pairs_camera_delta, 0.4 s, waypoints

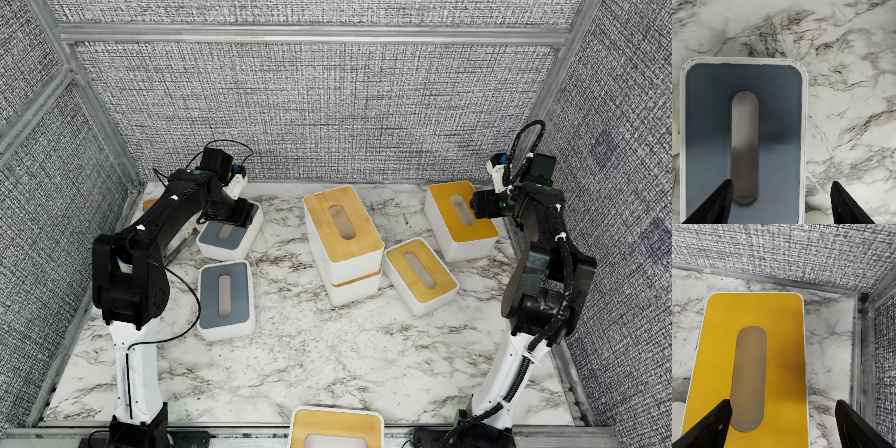R 386 -55 989, -13 -6 99, 99 -12 12, 76. L -259 -15 1006, 10 27 96, 97 20 -16, 68. Camera 881, 1 -63 -77

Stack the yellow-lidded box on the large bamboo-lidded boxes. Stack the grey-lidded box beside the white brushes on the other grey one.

R: position x=-1 y=+5 z=+55 rotation rx=+0.1 ry=+0.0 rz=+0.0 grip=+1 | L: position x=+5 y=+12 z=+37 rotation rx=+0.0 ry=+0.7 rz=+0.8 grip=+1
